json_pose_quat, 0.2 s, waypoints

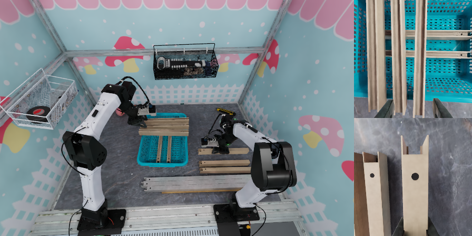R 285 -248 71, 2 34 -94, 100 -2 2, 19. L 396 124 206, 4 -45 -89, -100 2 -5, 44. Camera -90 -22 795, 65 -3 -76, -4 -100 1
{"right": {"position": [0.285, -0.248, 0.071], "rotation": [0.114, -0.702, -0.691, -0.129], "gripper": 0.019}, "left": {"position": [0.396, 0.124, 0.206], "rotation": [0.146, 0.676, -0.699, 0.180], "gripper": 0.044}}

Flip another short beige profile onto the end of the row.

{"right": {"position": [0.272, -0.247, 0.072], "rotation": [0.125, -0.702, -0.691, -0.120], "gripper": 0.000}, "left": {"position": [0.387, 0.125, 0.192], "rotation": [0.160, 0.678, -0.703, 0.144]}}
